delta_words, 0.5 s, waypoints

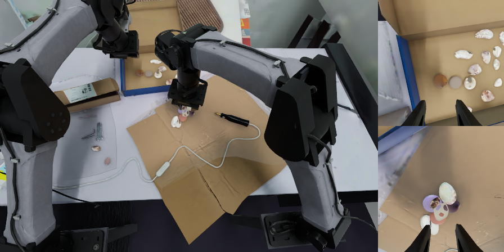R 9 508 308, -1 100 1, 97 1 -23, 34. L -182 460 481, 8 92 39, 100 -8 -2, 40. Camera 564, 3 90 43, 100 -3 0

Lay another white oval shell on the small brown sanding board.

R left 3 down 13 near 3 cw 1 close 1 L right 0 tipaway 0 close 1
